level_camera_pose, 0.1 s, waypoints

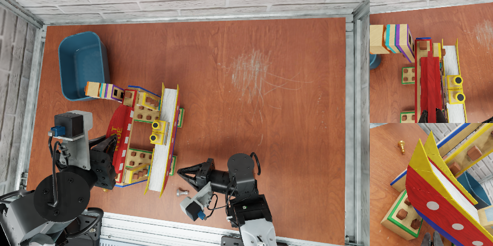R -105 584 -85, -95 27 13, -9 -68 73, 4. L -220 390 6, 12 73 67, 98 0 -18, 6. Camera 696, -16 98 10, 99 17 0
R474646229405527513491432573004 L445598252512573567598500482006

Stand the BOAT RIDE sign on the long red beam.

R474646229404526514492432573004 L443596254509572569599502484000
